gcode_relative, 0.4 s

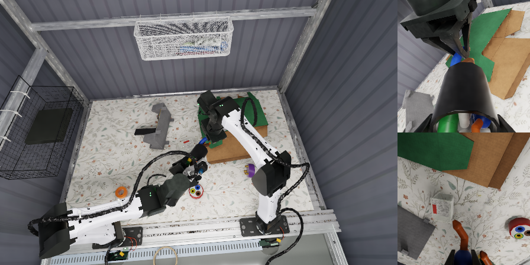R 335 -101 196, 12 16 -98, -91 -38 -17, 14. L 227 -28 217, 82 -46 -33, -57 -61 -55, 57. Camera -87 -37 962, 51 -2 -86, -7 -100 -1

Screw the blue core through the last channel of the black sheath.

T1 G91 G1 X-1.0 Y-0.1 Z0.6 A-1.2 B0.2 C0.0 S0.0
T2 G91 G1 X3.9 Y-1.6 Z-3.4 A13.8 B-7.2 C-4.8 S16.4
